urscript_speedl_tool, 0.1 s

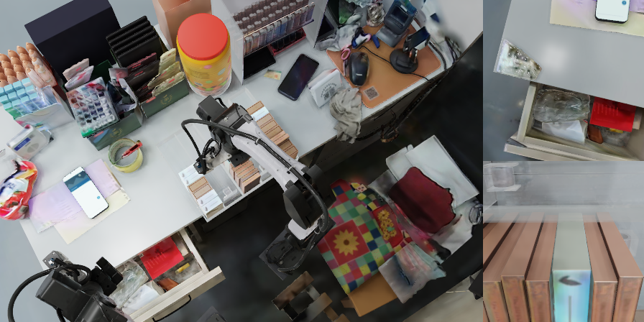R -9 1304 389, 3 100 0, -56 2 83, 2. L -334 1144 48, -32 88 34, 71 -1 71, 92. Camera 1442, 1 96 27, 100 -1 0

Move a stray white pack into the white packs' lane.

speedl(in_tool([-0.001, -0.004, 0.034, 0.05, -0.01, 0.00]), a=5) # right
rq_move(250) # right
speedl(in_tool([0.000, 0.000, 0.000, 0.00, 0.00, 0.00]), a=5) # left
rq_move(0) # left
